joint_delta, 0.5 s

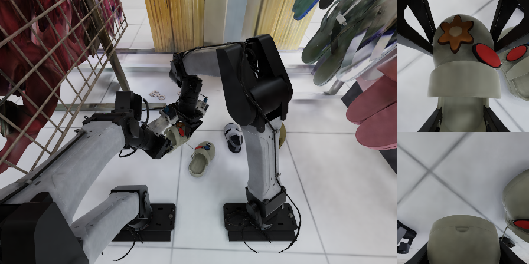R joints 31 115 89 -71 -21 71, 266 62 75, -28 24 -93, -66 -75 1, 63. L joints 1 54 29 -41 21 38, 209 114 76, 39 -35 -85, -67 -75 0, 49. Camera -113 -1 561, 61 1 -79, 0 -100 -1

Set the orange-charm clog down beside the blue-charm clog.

R500501500500500500525 L500499500500500500481
